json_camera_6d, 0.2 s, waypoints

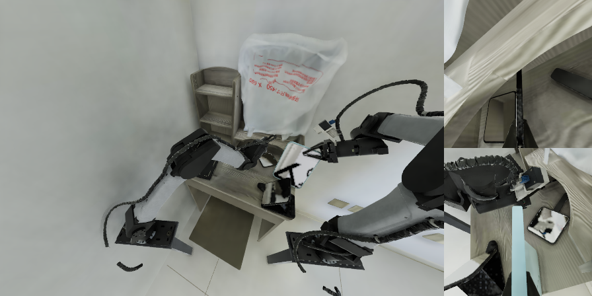R 344 20 506, -74 16 65, 59 -29 75, 10. L 170 -4 729, 22 -35 91, 70 71 10, 5. Camera 564, -3 -70 -72
{"right": {"position": [0.344, 0.020, 0.506], "rotation": [-0.308, -0.944, -0.122, 0.594, -0.291, 0.750], "gripper": 0.010}, "left": {"position": [0.170, -0.004, 0.729], "rotation": [0.679, -0.613, -0.403, 0.699, 0.708, 0.101], "gripper": 0.005}}

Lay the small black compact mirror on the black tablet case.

{"right": {"position": [0.345, 0.020, 0.507], "rotation": [-0.317, -0.940, -0.127, 0.596, -0.302, 0.744], "gripper": 0.000}, "left": {"position": [0.136, 0.029, 0.693], "rotation": [0.694, -0.609, -0.384, 0.683, 0.726, 0.081], "gripper": 0.000}}
